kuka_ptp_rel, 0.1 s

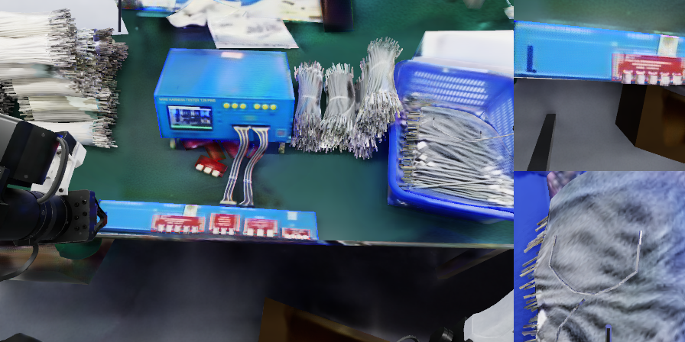R joints -40 123 119 -79 -34 -9, 396 -521 173, 44 37 -82, -36 -76 -54, 2. L joints -19 60 61 -69 3 -22, 207 230 185, 32 -17 -93, 0 -98 17, 28. Camera 0 1 698, 50 -4 -87, -2 -100 3

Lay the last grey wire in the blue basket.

R: PTP_REL {A1 0.06, A2 -0.02, A3 -2.30, A4 1.65, A5 0.75, A6 -0.18}
R: GRIP(0.0)
L: GRIP(28.7)
